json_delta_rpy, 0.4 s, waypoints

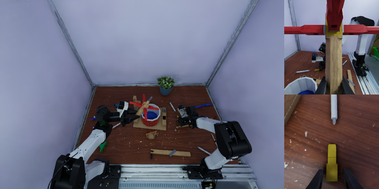R 349 -234 19, 47 15 -87, 31 -95 0, 38. L 236 93 305, 7 -100 5, -100 -7 6, 24. Camera -104 50 895, 64 3 -77, 1 -100 -3

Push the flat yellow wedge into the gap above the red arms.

{"right": {"position": {"x": -2.3, "y": 0.3, "z": -4.5}, "rotation": {"roll": -0.2, "pitch": 0.0, "yaw": -0.2}, "grip": 0.42}, "left": {"position": {"x": -0.2, "y": 0.0, "z": 0.0}, "rotation": {"roll": 0.0, "pitch": 0.0, "yaw": -0.1}, "grip": 0.00}}
